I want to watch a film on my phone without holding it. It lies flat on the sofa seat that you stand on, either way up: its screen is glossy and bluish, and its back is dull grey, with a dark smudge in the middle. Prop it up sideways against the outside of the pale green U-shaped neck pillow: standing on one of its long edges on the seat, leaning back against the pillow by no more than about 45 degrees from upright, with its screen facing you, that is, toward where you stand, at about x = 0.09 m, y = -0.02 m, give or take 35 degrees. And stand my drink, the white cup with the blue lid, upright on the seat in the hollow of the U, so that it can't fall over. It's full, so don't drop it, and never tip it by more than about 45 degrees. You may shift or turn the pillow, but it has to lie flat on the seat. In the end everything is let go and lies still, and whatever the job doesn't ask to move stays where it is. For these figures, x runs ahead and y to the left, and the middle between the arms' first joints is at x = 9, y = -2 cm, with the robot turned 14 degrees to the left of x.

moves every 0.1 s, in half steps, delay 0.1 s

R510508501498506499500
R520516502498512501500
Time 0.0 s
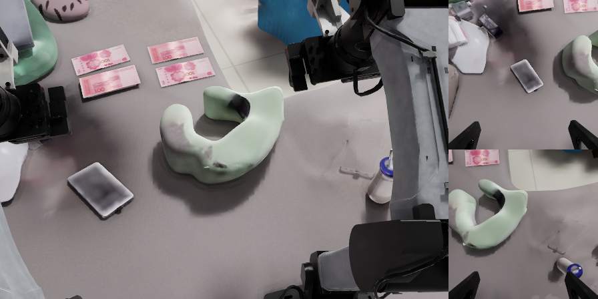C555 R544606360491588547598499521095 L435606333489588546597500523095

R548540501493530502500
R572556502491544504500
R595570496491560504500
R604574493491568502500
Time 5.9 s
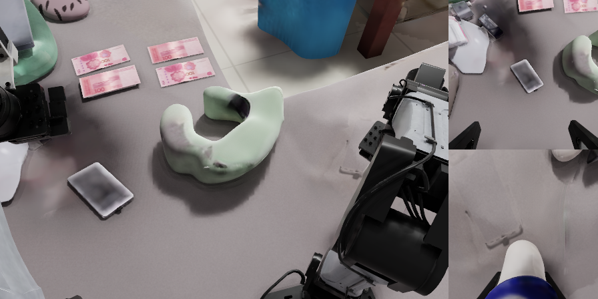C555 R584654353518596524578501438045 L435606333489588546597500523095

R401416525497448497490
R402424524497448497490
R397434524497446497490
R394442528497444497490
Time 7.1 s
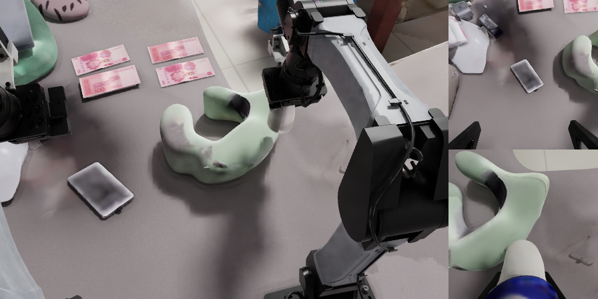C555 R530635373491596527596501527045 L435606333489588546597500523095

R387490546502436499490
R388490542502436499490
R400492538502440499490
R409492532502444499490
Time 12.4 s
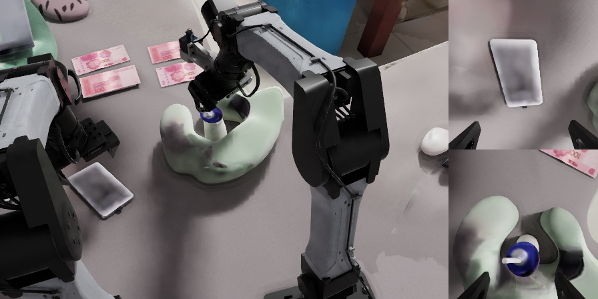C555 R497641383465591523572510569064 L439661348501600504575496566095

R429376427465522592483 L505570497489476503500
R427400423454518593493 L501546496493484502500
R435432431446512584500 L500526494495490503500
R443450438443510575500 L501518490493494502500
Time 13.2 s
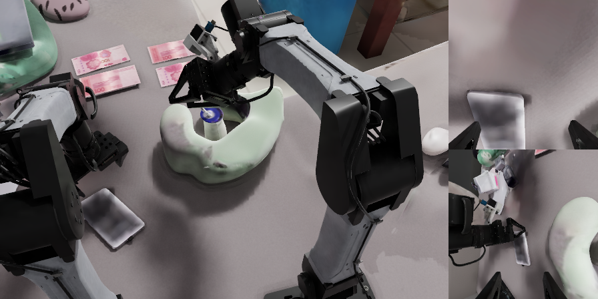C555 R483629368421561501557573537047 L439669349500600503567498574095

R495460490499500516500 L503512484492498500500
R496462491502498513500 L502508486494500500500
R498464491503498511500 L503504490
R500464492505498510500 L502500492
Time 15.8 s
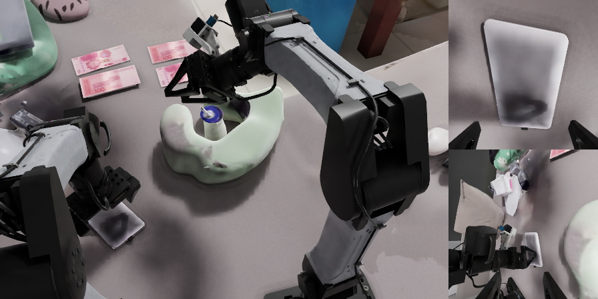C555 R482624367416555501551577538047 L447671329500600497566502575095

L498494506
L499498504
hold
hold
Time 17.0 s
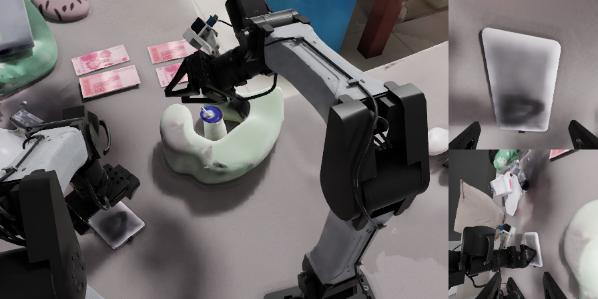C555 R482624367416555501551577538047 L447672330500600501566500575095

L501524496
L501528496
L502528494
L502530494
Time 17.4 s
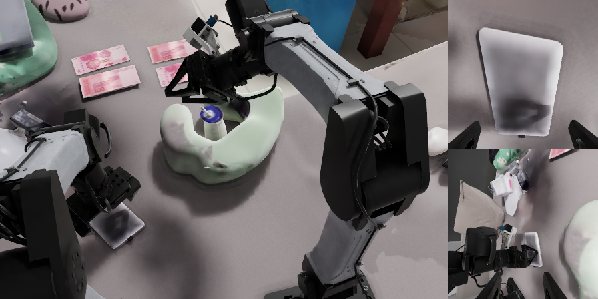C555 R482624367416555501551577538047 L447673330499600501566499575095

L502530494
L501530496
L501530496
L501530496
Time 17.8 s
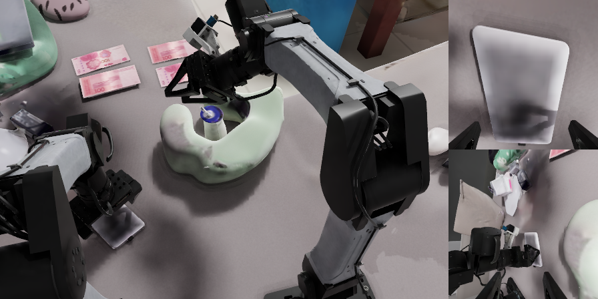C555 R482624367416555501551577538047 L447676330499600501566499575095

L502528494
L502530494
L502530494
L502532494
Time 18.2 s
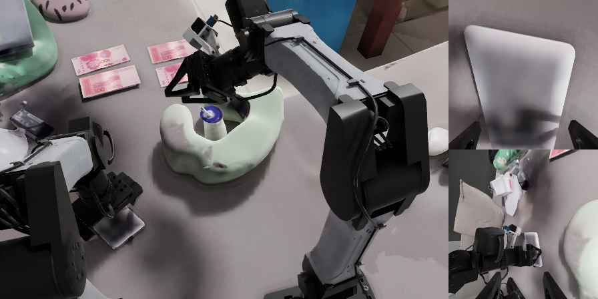C555 R482624367416555501551577538047 L447679331499600501566499575095

L502532494
L502532494
L502532494
L500500500500500500500
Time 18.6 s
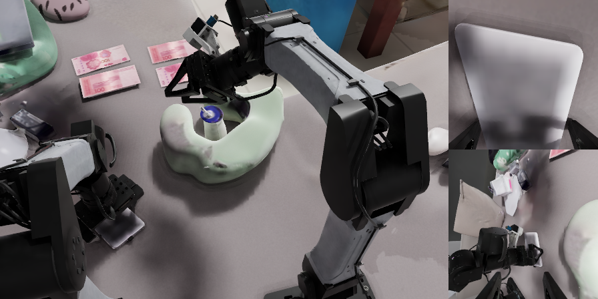C555 R482624367416555501551577538047 L447680330499600501566500575095

hold
L500498500
hold
L499500502500500500460
L499500502500500500460
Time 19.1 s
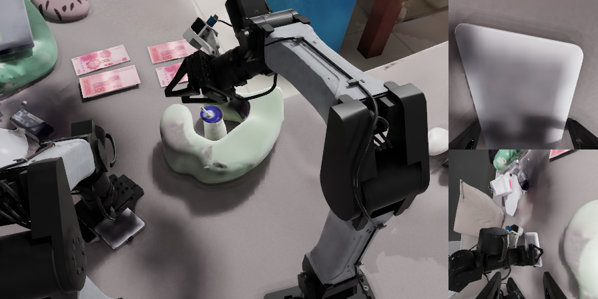C555 R482624367416555501551577538047 L447680330499600501566500575076

L499500502502500501460
L501498502502500501460
L501500502500500500460
L501492502
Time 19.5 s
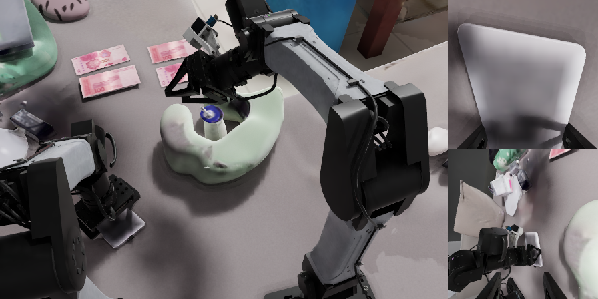C555 R482624367416555501551577538047 L447680330499600501566500575076

L499484502
L502466507503504497490
L505448512506508495490
L518424532516526488490
L532412547522542481490
L547408561533564474490
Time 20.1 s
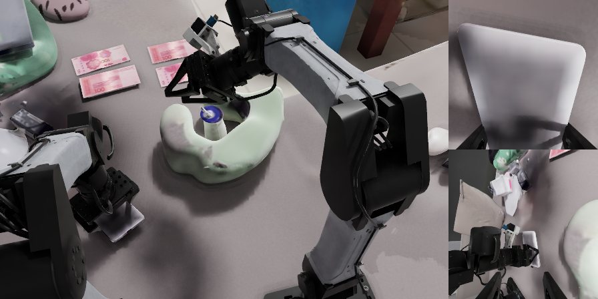C555 R482624367416555501551577538047 L448672334501600506571495570076

L559410569538580469490
L567410569547588468490
L572406569553592469490
L572398567560592474490
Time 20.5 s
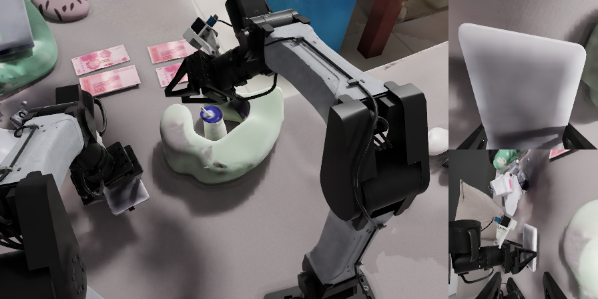C555 R482624367416555501551577538047 L455661344519596520589474538076

L572388567565594475490
L564390558564584479490
L558396550561574482490
L548418535548556485490
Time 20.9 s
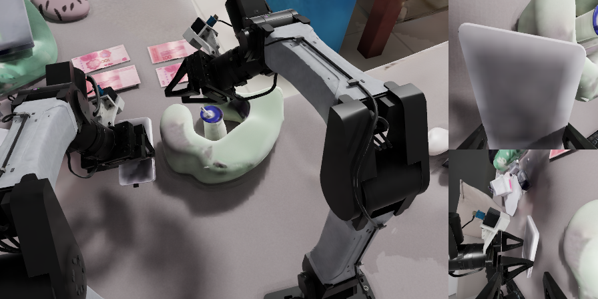C555 R482624367416555501551577538047 L463648352538587532592462494076

L538432526539544486490
L528448519530530490490
L520458516524520490490
L517464513519514491490
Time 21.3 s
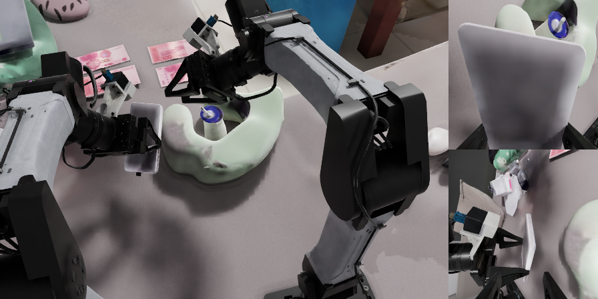C555 R482624367416555501551577538047 L466644354545583534589461477076

L515466515517510492490
L515466515515510492490
L513466514515508492490
L511468514514508494490
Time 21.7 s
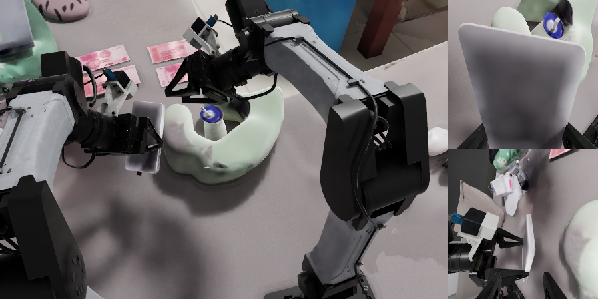C555 R482624367416555501551577538047 L467643355547581535588461474076

L508478509510506495490
L505486506507502498490
L501492504
L499496504
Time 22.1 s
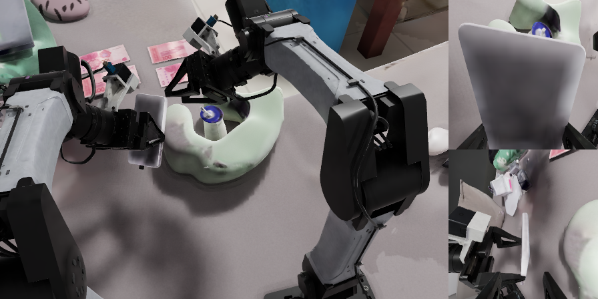C555 R482624367416555501551577538047 L468640355550578537586460470076

L497500503
L497500503
hold
hold
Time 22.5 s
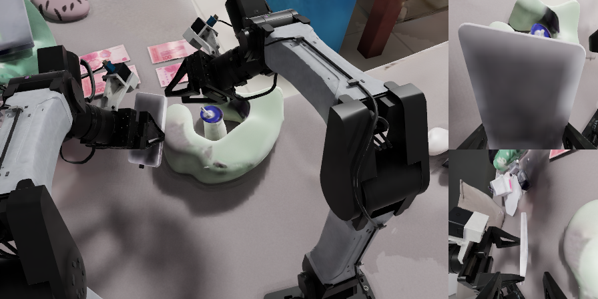C555 R482624367416555501551577538047 L468640356550578538586460470076

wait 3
R487506500
R475514499
R452528499502502501500
R436542498
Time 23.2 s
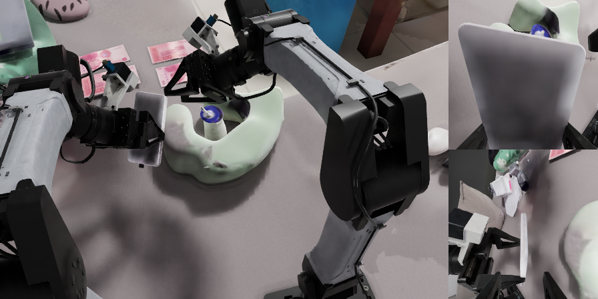C555 R480624368416555502551577538047 L468640356549578538586460470076

R442544498
R458532509
R479524515
R488526511
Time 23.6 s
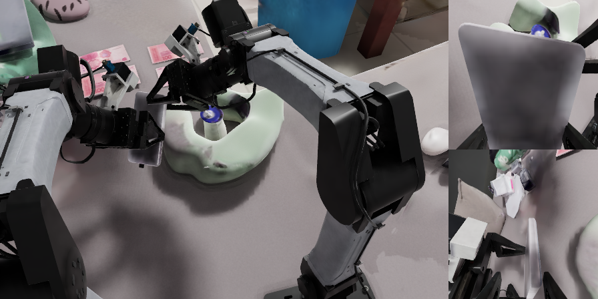C555 R473627367416554503550577539047 L468640356549578538587460470076

R492528506496502499487
R493528502496502499487
R494528500496500499493
R494528500
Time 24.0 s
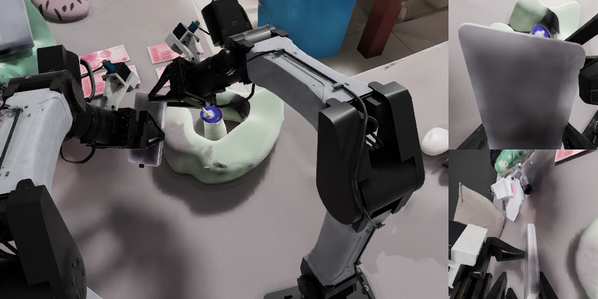C555 R473627367416554504551577539035 L468640356549578538587460470076

R494522500
R494514500
R496504499498500499465
R498500499500500500465
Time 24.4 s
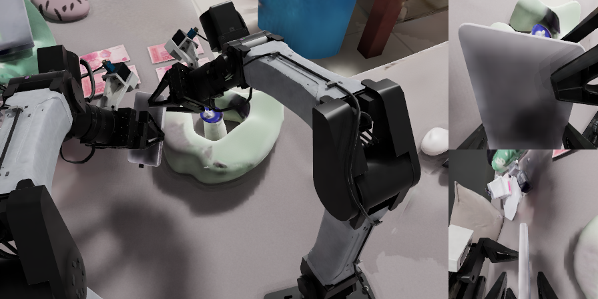C555 R472630367416554502551577538013 L468640356549578538587460470076

R500500500500500500487
R501498498500500500492
R501500498500500500492
R501498498500500500492
R501500498
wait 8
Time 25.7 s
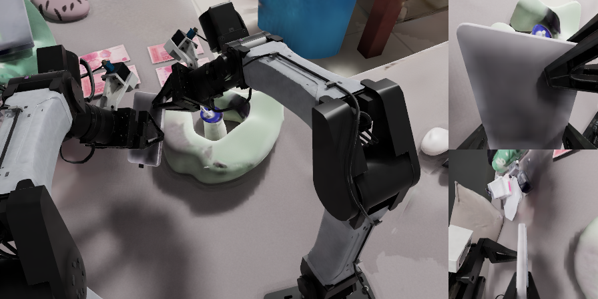C555 R472630367416554503551577538009 L468640356549578538587460470076

L502500501501502498520
L500500500500502500520
R502496499498502499492 L495492494501500498518
R502484501 L489484488
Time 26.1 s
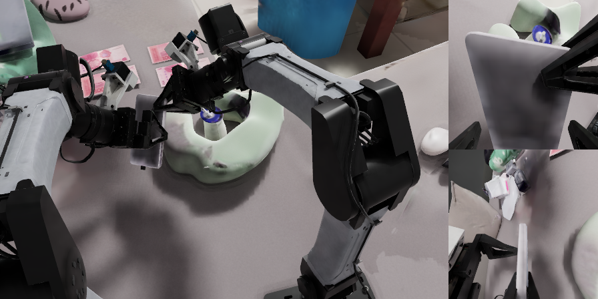C555 R473632367417556503553576536009 L468639356549578539587461470094

R515458498493512502492 L478466477
R529438494487524502492 L468452468
R552414486473542500492 L465444456494504498500
R570394481465556500492 L465444448490506497500
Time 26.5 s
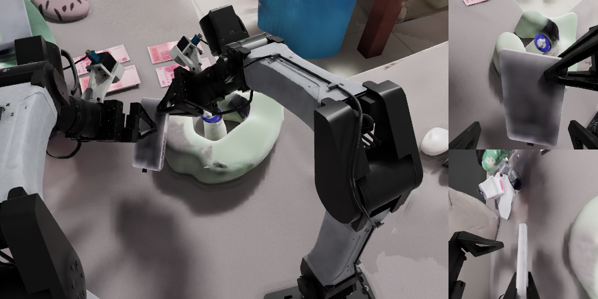C555 R476630365420559505559577525009 L461631355547577544588463471094

R588410476449570496492 L472450444488508497500
R593434473438578492492 L477458441487508494500
R592472469427580487492 L490478447485508494500
R592500464421582485492 L498494456484508491500
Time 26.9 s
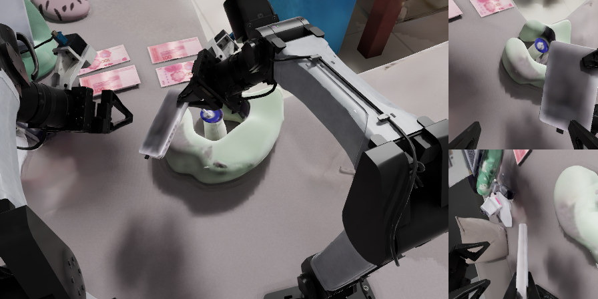C555 R489621361427567516564574481009 L455620350545577545589465470094

R586520462420580483492 L507508469484508491500
R581530459422576482492 L509514478486506492500
R578538454421574477492 L508516486488506492500
R577548449420574475492 L505518489488504492500
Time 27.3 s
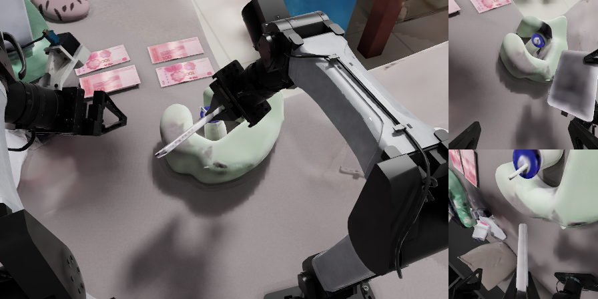C555 R502628355442581511555549433009 L455618347546578542588464469094

R574556445419572470492 L505518491490504493500
R571564441418570468492 L504518493490504493500
R569574433413568462492 L504516495492502493500
R570578424410566459492 L503512497493502496500
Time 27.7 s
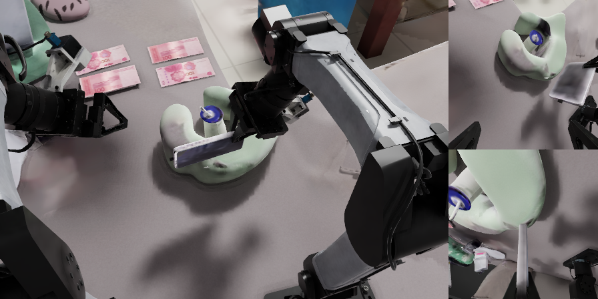C555 R512637349457590497532512406009 L455620347549578539587461469094

R562584430421556465492 L501506496
R551590438432546468492 L501504498
R534584462454530478492
R518574487472520488492
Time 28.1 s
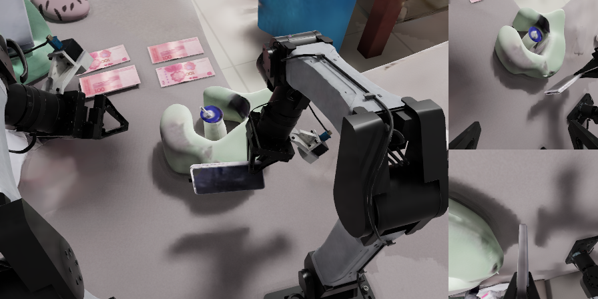C555 R520653340470592473508474404009 L456620346550578538586460469094

R508550509487512496492
R506534516494508498492
R504514509496506501492
R504504499494504500492
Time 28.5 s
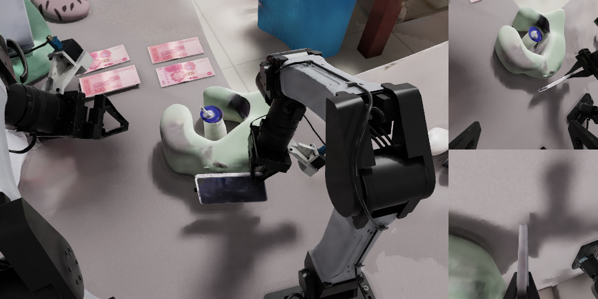C555 R520660343471592473504473404009 L456620346550578538586460469094

R507500492490504499492
R506498487490504499492
R508498488490504499492
R506498485490504499492
R506498485490502499492
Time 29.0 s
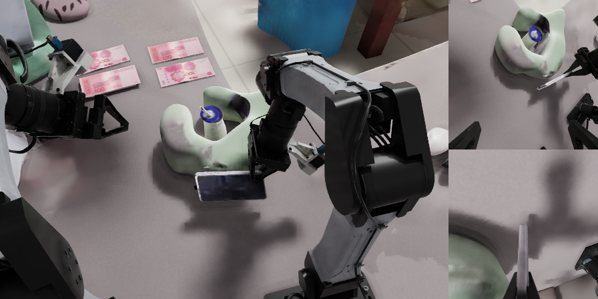C555 R520660344471592473503473404009 L456620346550578538586460469094

R504496485490502499492
R501496488492500500492
R500496492
R499496498
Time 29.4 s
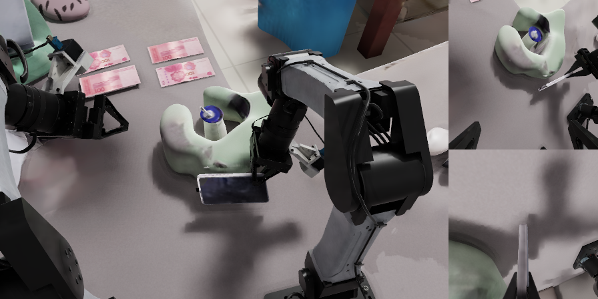C555 R521660342471591470502469405009 L456620346550578538586460469094

R498496501
R497496503
R497496503
R497498503
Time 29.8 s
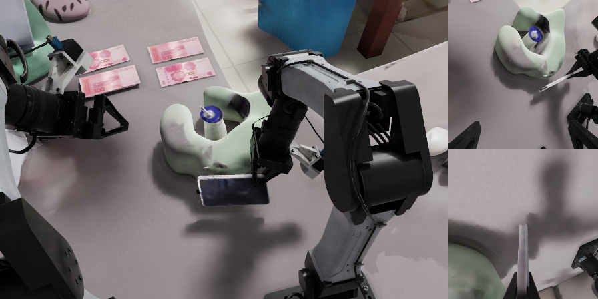C555 R521660341471591469502468405009 L456620346550578538586460469094

R496498505
R497498503
R497498503
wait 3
R499506504
R498510508
R498510508
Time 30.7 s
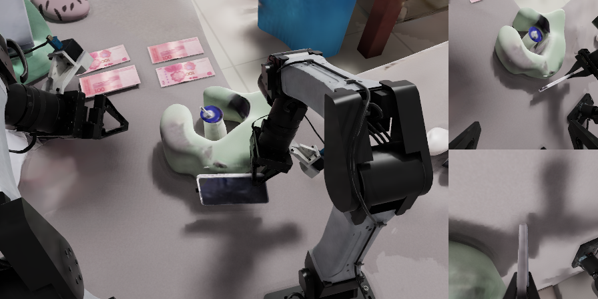C555 R521660342471590469502468405009 L455620346550578538586460469094

R495514509501502502492
R494516513
R497516512
R498520508
